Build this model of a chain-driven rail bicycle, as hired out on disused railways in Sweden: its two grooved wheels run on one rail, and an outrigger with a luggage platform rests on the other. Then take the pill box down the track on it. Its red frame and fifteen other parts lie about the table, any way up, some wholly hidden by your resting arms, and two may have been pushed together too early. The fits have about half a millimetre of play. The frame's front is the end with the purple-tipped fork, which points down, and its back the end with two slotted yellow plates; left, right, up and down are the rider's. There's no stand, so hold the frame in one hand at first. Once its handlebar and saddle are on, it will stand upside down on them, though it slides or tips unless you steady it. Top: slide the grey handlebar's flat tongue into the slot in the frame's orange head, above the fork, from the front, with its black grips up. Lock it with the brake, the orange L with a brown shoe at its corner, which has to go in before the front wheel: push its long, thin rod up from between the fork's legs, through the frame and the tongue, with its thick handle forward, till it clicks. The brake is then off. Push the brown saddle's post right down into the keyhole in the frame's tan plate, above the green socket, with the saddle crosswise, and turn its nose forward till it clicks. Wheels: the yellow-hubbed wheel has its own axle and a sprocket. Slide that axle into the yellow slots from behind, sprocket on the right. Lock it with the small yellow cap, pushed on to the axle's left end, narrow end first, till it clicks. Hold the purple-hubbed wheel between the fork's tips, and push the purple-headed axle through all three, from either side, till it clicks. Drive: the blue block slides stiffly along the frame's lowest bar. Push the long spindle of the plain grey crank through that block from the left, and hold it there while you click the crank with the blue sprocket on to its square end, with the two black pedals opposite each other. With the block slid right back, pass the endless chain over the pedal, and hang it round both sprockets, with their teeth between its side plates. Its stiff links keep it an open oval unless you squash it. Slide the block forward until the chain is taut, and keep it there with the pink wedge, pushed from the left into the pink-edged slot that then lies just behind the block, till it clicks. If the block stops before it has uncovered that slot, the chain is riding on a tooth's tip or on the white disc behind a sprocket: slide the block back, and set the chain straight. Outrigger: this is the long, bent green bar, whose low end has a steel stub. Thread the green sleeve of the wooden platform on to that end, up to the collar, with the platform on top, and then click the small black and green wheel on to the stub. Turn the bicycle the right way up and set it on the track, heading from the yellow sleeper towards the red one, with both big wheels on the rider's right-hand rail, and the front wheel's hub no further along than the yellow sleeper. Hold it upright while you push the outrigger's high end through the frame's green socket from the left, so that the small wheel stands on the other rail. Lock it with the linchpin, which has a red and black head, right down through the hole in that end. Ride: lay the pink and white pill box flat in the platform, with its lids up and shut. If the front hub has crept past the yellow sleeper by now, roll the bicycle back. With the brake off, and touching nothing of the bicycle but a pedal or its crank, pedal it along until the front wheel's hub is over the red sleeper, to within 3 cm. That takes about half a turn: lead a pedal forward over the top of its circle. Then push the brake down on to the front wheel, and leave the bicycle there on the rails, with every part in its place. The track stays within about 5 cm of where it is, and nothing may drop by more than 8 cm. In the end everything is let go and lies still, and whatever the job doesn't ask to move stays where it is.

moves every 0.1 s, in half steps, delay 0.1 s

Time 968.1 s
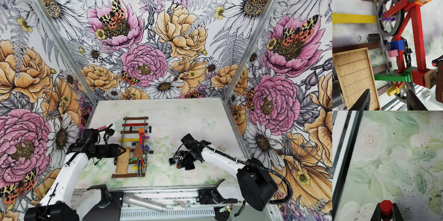C550 R523707314448585487475499597014 L446684327559575530580443482047

R395398583504524569490
R395398583504518571490
R395400581504514571490
R388412577504510571490
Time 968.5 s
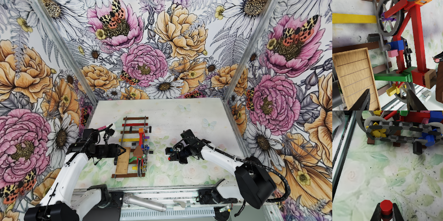C550 R510698322426567493488497599014 L446684327559575530580443482047

R383418574504508571490
R383422557505502573490
R387424535505496573490
R402420511505490573490
